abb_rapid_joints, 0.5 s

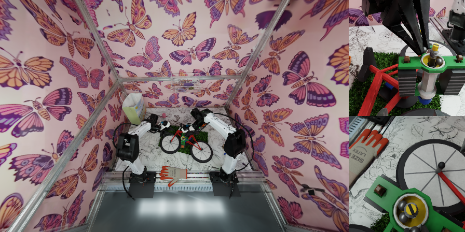R joints 30 108 97 -78 -46 -88, 252 -30 200, -34 64 -69, 89 46 -1, 9. L joints -12 100 68 -48 75 78, 285 79 199, -14 -96 -25, -99 15 0, 41. Camera -116 49 883, 64 1 -77, 0 -100 -2
T_ROB_R: MoveAbsJ [29.8,107.6,96.7,-78.2,-45.7,-87.6], vmax, fine, tool0;
T_ROB_R: g_MoveTo 8.8;
T_ROB_L: MoveAbsJ [-12.3,99.6,68.4,-48.3,74.6,78.3], vmax, fine, tool0;
T_ROB_L: g_MoveTo 40.6;

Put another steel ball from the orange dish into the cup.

T_ROB_R: MoveAbsJ [30.7,106.4,95.1,-75.7,-45.5,-86.0], vmax, fine, tool0;
T_ROB_R: g_MoveTo 4.9;
T_ROB_L: g_MoveTo 39.9;
